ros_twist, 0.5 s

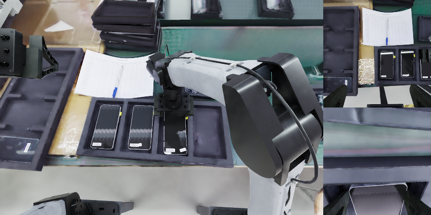R 321 -20 21, -1 -6 -100, 1 -100 6, 81. L 270 271 320, 47 -1 -88, 0 -100 1, 92. Camera 54 2 572, 47 4 -88, 5 -100 -2

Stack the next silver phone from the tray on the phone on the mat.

right_twist: {linear: {x: -0.001, y: 0.002, z: -0.001}, angular: {x: 0.05, y: -0.01, z: 0.00}}
right_gripper: {position: 0.076}
left_twist: {linear: {x: 0.000, y: 0.000, z: 0.000}, angular: {x: 0.00, y: 0.00, z: 0.00}}
left_gripper: {position: 0.092}
